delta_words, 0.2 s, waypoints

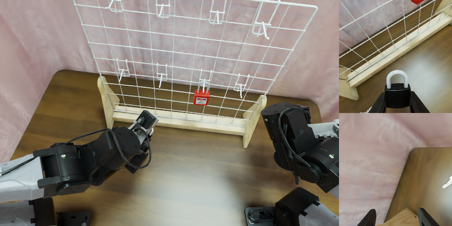R 328 526 309, 50 45 74, 26 74 -62, 58. L -70 566 271, 40 62 68, 76 19 -62, 31. Camera 720, 0 85 52, 100 0 0

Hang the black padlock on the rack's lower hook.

R right 25 down 31 near 11 tipnear 10 cw 7 tipleft 8 close 1 L right 10 up 36 away 16 tipaway 10 ccw 7 tipright 10 close 10
